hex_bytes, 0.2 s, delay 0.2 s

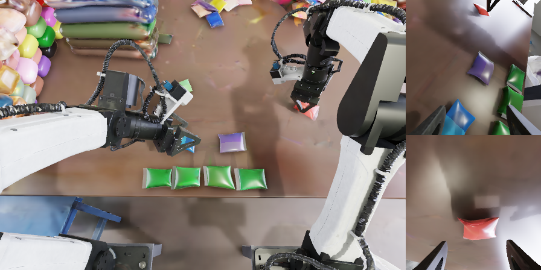R 302 527 355, 21 97 -15, 56 1 83, 69. L -31 489 236, 82 56 16, 44 -41 -80, 71. Camera 565, 0 91 42, 100 0 0

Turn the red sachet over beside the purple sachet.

81380882F80276B7FE4477FC7FA7E88F76B37273E6
